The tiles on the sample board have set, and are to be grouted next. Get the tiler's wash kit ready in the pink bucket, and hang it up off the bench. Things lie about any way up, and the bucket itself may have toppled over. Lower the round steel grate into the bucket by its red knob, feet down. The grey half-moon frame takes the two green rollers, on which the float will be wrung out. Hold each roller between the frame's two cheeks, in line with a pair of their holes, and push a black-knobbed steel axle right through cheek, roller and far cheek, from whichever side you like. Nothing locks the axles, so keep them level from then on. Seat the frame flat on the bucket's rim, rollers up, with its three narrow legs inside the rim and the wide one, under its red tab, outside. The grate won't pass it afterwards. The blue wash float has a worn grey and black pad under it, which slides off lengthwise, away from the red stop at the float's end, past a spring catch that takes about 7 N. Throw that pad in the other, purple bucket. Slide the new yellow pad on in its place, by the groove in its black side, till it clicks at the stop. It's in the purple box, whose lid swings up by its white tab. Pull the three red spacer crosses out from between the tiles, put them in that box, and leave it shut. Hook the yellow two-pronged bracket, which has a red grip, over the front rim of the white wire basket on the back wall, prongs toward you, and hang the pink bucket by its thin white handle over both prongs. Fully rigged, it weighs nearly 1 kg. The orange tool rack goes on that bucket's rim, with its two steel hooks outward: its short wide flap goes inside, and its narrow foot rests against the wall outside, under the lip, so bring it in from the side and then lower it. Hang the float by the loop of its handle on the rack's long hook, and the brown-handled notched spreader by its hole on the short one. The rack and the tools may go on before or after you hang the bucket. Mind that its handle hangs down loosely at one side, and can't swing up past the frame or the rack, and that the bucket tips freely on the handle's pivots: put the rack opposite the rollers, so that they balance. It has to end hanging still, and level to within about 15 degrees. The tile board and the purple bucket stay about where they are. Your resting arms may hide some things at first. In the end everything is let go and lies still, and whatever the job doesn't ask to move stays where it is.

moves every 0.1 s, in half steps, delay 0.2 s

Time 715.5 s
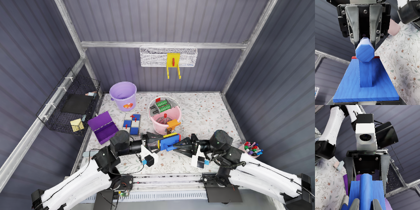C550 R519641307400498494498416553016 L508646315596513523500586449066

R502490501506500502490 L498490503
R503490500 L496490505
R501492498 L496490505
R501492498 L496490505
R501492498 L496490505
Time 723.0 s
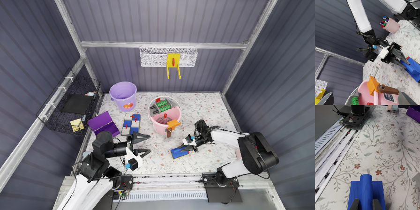C550 R535696326413541472468497595016 L493642312596512524501588452075

R502498481486500502490 L500504500
R502498481486500502490
R502498481486500502490
R502502481486500502490
R502510481488500503490
R504522482489500501490
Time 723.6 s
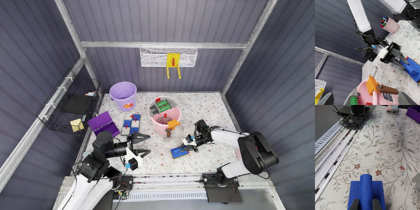C550 R535696326413540472468497595016 L493643312596512524501588452075

R504532485490500500490
R503530487492500501490
R503528490494500501490
R502524491
R502524491
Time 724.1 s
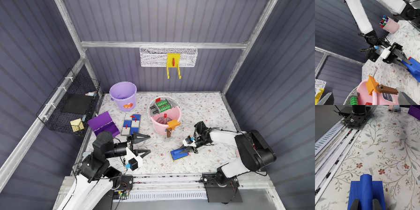C550 R535699325413539471468499595016 L493643312596512524501587452075

R503520490494502501490
R504520488494502501490
R503520490493500499490
R502516491493500499490
R503514490493500499490
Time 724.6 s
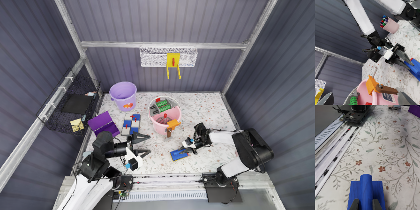C550 R535702325412539472468498595016 L493643312596512524501587452075

R503508490
R503508490494500501490
R504508488493500499490
R503508487492500501490
R504508485490500500490
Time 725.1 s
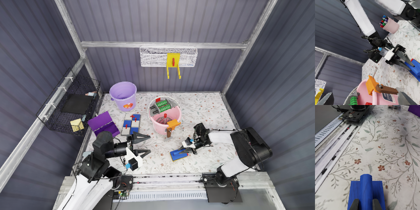C550 R535703325412539472468497595016 L493643312596512524501587452075

R504508485490500500490
R504508485491500498490
R504508485491500498490
R505508487491500498490
R504508485491500498490
R504508485491500498490
R505508487491500498490
R505508487491500498490
R504508485491500498514
R504508485491500498514
R504508485491500498512
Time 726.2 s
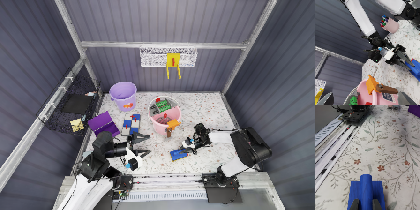C550 R535703325412539472469497595016 L493643312596512524501587452075

R505510487491500498500
R505510487491500498500
R504510488492500497500
R504510488494500498500
R504510488494500498500
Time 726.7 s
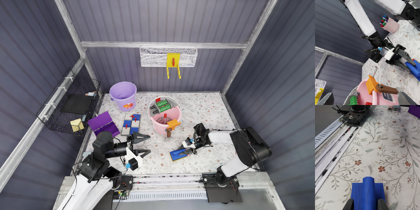C550 R535703325412538471468498595028 L493643312596512524501587452075

R506508489494500498500
R505508491494500498500
R505508491494500498500
R505508491495500496500
R505508491495500496500
R505508491495500496500
R505508491495500496500
R505508491495500496500
R505508491495500496500
R505508491
R504506495
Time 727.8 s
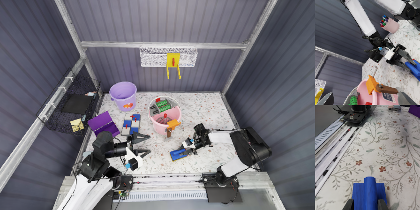C550 R535703324412537471468499595028 L493643312596512524501587452075

R502506497
R501504498
R501504498
R501504498
R501504498
R501504498
R501504498
R501504498
R501504498
R501504498
R506502502 L504500501496498502467
R512498504 L509500502492498504467
R523490510 L516502505481492505483
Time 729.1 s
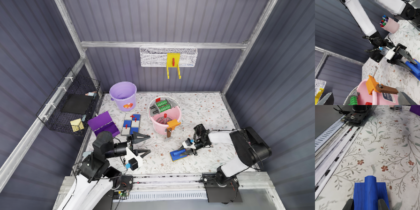C550 R535704324412538471468500595028 L493643312596512525501587452067

R532480515 L523500510469486507500
R538466520506500499500 L528500517460478509500
R542460515 L527502524456472511500
R543454513502502494500 L528512529453466511500
R543450513501506488500 L525520533452464513500
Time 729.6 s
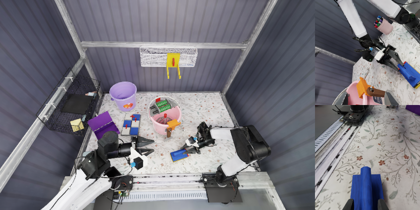C550 R542701327411538473472502596028 L499645310595522523498578438043

R544454519498516480500 L527528531452462513500
R543454526498522473500 L527530531453462511500
R544458535495530468500 L527532527454464507500
R545462540490536464500 L530532526456464504500
R548466543487538465500 L533538523458466502500
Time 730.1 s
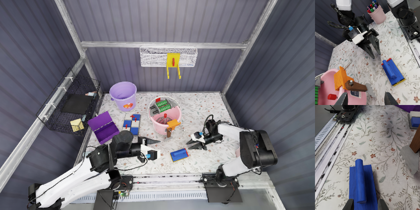C550 R549694331413545482482504598028 L505652313588539529501558419043

R548466545487540465500 L537544521456468501500
R545470543487540465500 L538552522459470501500
R542470541490538467500 L541560519459472501500
R534476532493530474500 L533546513468480498500
R531478529494526478500 L533548510471480498500
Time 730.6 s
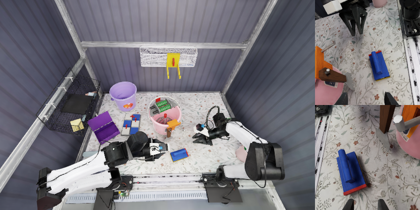C550 R558687340422563499508512599028 L511667316577557530514530406043

R529478528496524479500 L534548509472482496500
R525476527501520483500 L534542509477484497500
R521476524504516485500 L533554510476484499500
R517480521504512488500 L534550509477486497500
R512482517505510491500 L532540507481488495500
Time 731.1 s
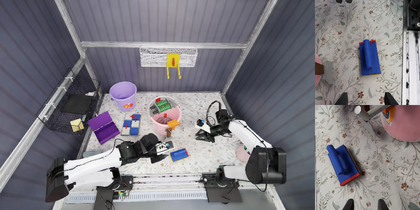C550 R562686343429571504521516596028 L515680317570566526522514404043

R509482517508508493500 L532534507484490495500
R508480516509506495500 L532524507488492493500
R506480515511504496500 L533522506491494493500
R505478517512502497500 L528518504495498493500
R503480515511502499500 L526510503496500492500
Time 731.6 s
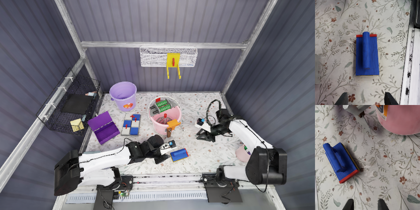C550 R563686343432573505526518595028 L518691319566572524531503405043

R503480515511502499500 L527506501498502493500
R503480515511502499500 L527506501498502493500
R503480515511502499500 L527508501
R503480515511502499500 L524504499499502494500
R505482514511500499500 L522502497499502494500
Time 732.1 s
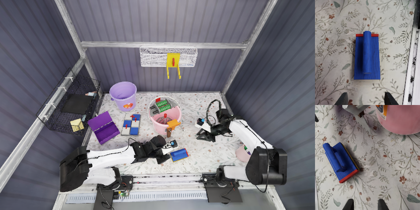C550 R563686343432573505526518595028 L521694320566572524532502405043

R504486511508500499500 L521502499499502494500
R502494507 L517504498
L512504497500502497500
L511500496
L510500497
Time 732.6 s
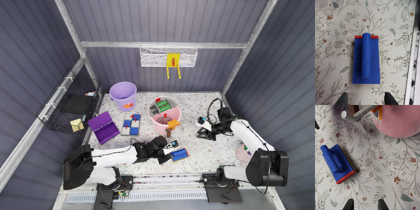C550 R563684345432573508527514595028 L522695320566571523532501405043

L510500497
L510500497
L510500497
L510500497
L510500497
L507498498
L506498499
L503496500
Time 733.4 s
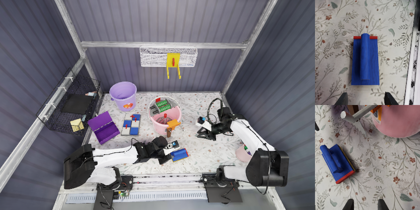C550 R564684345433573509527514595028 L523696320566571523532501405043

L503498500
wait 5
L506504502
L511508506
L521518512
L529524518
L537524521
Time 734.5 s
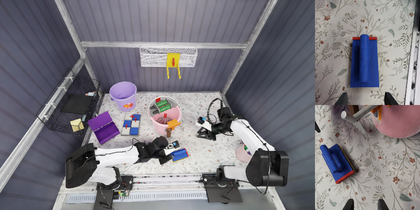C550 R564683345433573509527513595028 L524698320566572522531501405043

L540516521502500494500
L538502520505500491500
L536492518506502489500
L533488516505502491500
L531490512503502492500
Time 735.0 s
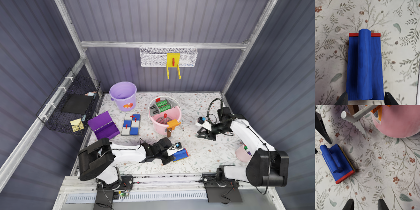C550 R564683345433573509527513595028 L528706322564574521531500405043

L525488510505500494500
L523492510504500495500
L523494510504500495500
L523496510
L520494510
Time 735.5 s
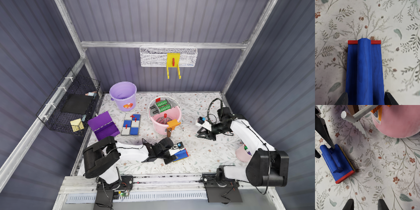C550 R564683345433573509527513595028 L531707323566572521530500405043

L518490509
L517488508
L514488508
L512488507
L511488506
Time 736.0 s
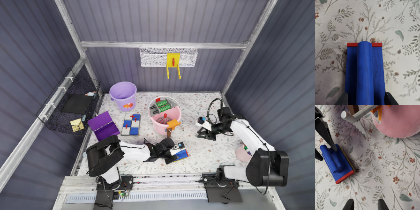C550 R564683345433573509527513595028 L533708323566572521530500405043

L511488506
L511488506
L509488507
L509488507
L508490506
L506494505
L506494505
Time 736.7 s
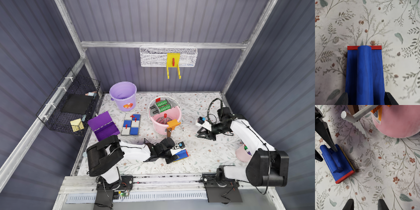C550 R564683345433573509527513595028 L533708324567571521530500405043

L505496504
L502498504
L502498504
L502498504
L502498504
L502498504
L502498504
L500498503
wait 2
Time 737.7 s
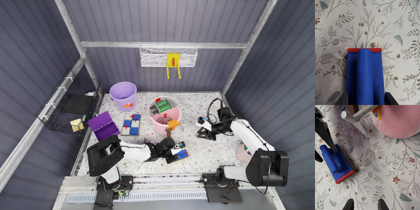C550 R564683345433573509527513595028 L534707324567571521530500405043

hold
R504496501500506497500 L500498500500500500460
R509492502500510497500 L500498500500500500460
R521480506499522494500 L502488501501500498480
R533470510501532493500 L502476501502500497485
R544460515500544490500 L502458501501500498485
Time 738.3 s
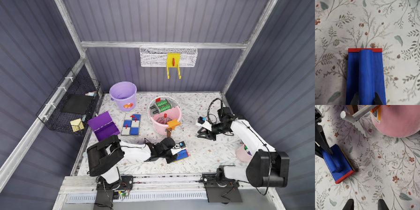C550 R564683345434574510529513595028 L534707324567571521530500405015

R550458511499550489500 L500440500501500498485
R551460509494554488500 L501416506498498496490
R554462509493556489500 L501406508495498493490
R551466509492554491500 L502404514485496493490
R549470508492552491500 L503410515478496493490
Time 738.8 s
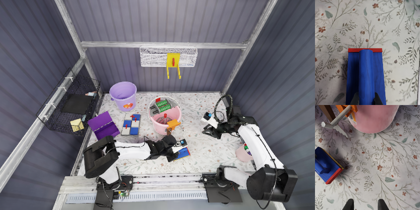C550 R572673348445577531555506583028 L536697325569569522531500405015

R538480507493542492500 L499432512477496494490
R535482507495538493500 L500432510469496494490
R533484506497534495500 L502436507465496493490
R531484506497528495500 L504440508466496491490
R523488506498522496500 L507452508468498493490
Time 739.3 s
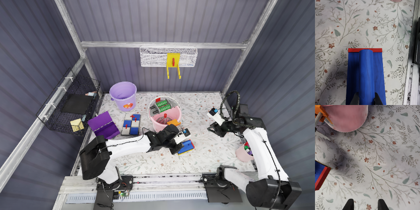C550 R578668349456580541572504569028 L539683329571568518534489407015

R519492505498518499500 L502472501467500497490
R515496504498514499500 L502478501471500498490
R513494503500512497500 L500476500475500496490
R510494503501510498500 L500480497481500495490
R509494505501508498500 L501482498482500496490
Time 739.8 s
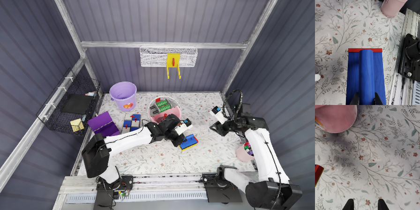C550 R581667350462581544578504562028 L542674333574566511537474411015

R508496503501506498500 L502484501482500496490
R506496505 L502482504484500495490
R506496505 L502482507484500495490
R505496504 L500484503487500495490
R505498504 L500486503487502495490
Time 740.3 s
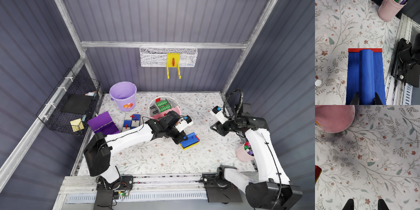C550 R582666350463582544580503561028 L543671334575565507537466414015

R505498504 L500488500488502496490
R505498504 L500488500490502497490
R505498504 L500490500492502497490
R505498504 L497492498494502498490
R505498504 L496492499494502498490
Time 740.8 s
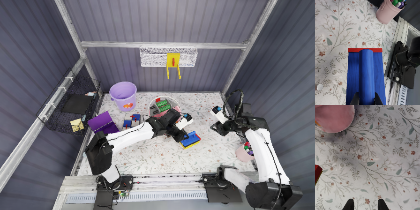C550 R582666350463582544580503560028 L544669335576564504538461416015

R505498504 L496492499
R505498504 L496492499
R502498504 L497492500
R502496504 L497492500
R502496504 L497492500
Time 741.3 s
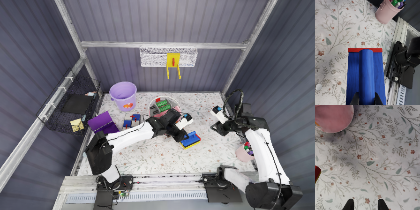C550 R582666350464582544580503559028 L544669335576564504538460416016

R502496504 L497492500
R502496504 L496492499
R502496504 L497494500
R502496504 L497496498
R502496504 L498496499
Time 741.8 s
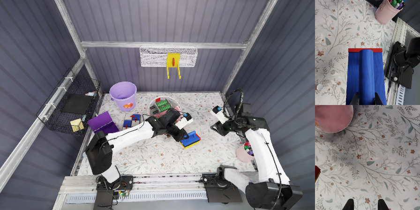C550 R582666350464582544581503559028 L544669335577564503537459417016

R500498503 L498496499
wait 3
L497498500
L496498502497502498490
L493500509494502498490
L489504514492502497490
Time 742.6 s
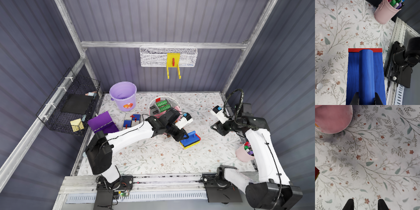C550 R582666350464582545581503559028 L544669335577564502537458417016

L488510519494502498490
L488514521
L488514521
L490516523
L490514523504506501490
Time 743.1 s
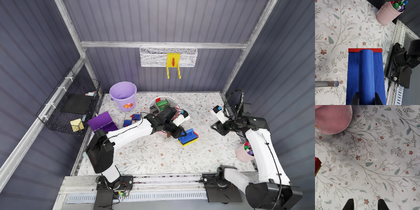C550 R582666350464581546581502559028 L541670339578563501538454419016

L491510521509506502490
L491508518515506504490
L491508518521506506490
L491512518530504511490
L491516521538502517490
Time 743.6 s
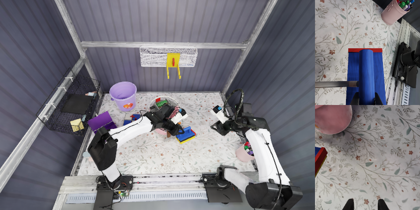C550 R582666350464581546581502559028 L539672344577564501537456418016

L490516523544500519490
L490516523547500521490
L493514515542500518490
L492512514544500519490
L489512514545500517490
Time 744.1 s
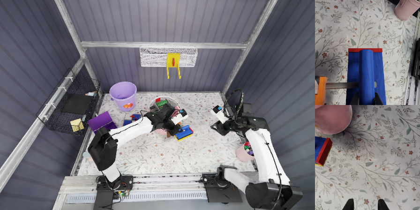C550 R582666350464581546581502559028 L538675348571569513540476411016

L489508511539498515490
L491500508534498512490
L491498505525498507490
L490498503519498505490
L490498500513500503490
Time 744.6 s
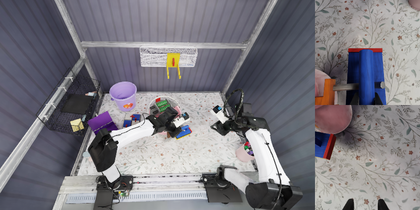C550 R582666350464581546581502559028 L537677350565571526540496409016

L491498498510500503490
L492498497509500502490
L492498497509500502490
L492498497509500502490
L492498497509500502490
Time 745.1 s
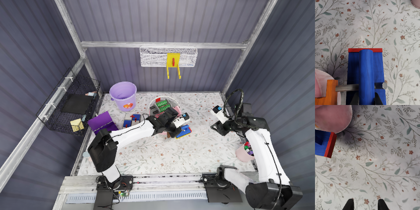C550 R582666350464582546581503559028 L537677351565571528540499408016

L492498497509498502490
L492498497509498502490
L494498495506500502490
L495498496
L494498495
L495498496504500501514
L495498496504500501514
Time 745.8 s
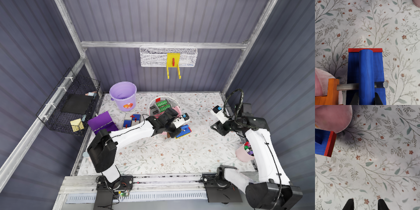C550 R582666350464582546581503559028 L537677351564571529540501408016

L494498495504500501512
L494498495
L494498495
L495498496
L495500496
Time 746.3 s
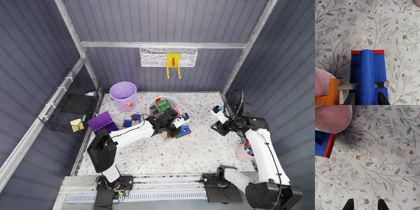C550 R582666350464582546581503559028 L537677351564571530540502408028

L497500495
L497500495
L497500495
L498500496
L498500496
L498500496
L498500496
L498500496
L498500496
L498500496
hold
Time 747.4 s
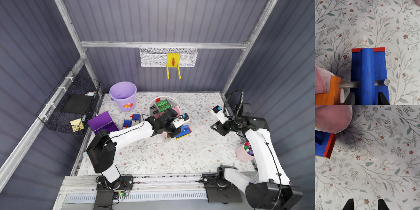C550 R582666350464582546581503559028 L536677351564571531540503409028

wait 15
L496494499
L490490500
L481478495500498500500
L471470492
L459460491
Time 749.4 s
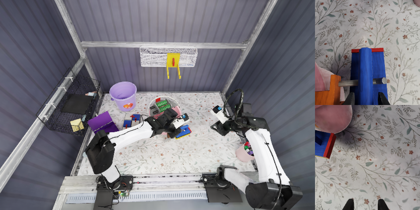C550 R582666350464582546581503559028 L536675350565569532540504409028

L452454490496496505500
L437450496492488507500
L422446505491480505500
L409456515489470507500
L401470519487464507500
